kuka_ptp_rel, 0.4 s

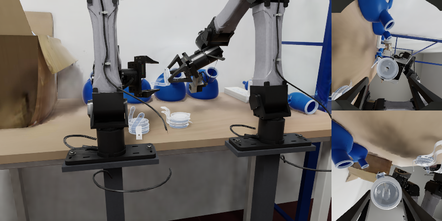R joints 8 97 63 -29 -59 100, 338 -3 151, 11 88 -46, -95 -4 -30, 61. L joints -1 95 20 70 60 -92, 320 53 152, 48 -87 -6, 12 0 99, 89. Camera -577 173 276, 95 -17 -26, -17 -98 0

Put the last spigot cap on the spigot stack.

R: PTP_REL {A1 -0.12, A2 0.15, A3 0.01, A4 -0.12, A5 -0.34, A6 -0.38}
R: GRIP(49.5)
L: PTP_REL {A1 -0.13, A2 0.08, A3 -0.11, A4 0.19, A5 -0.32, A6 -0.26}
L: GRIP(90.0)
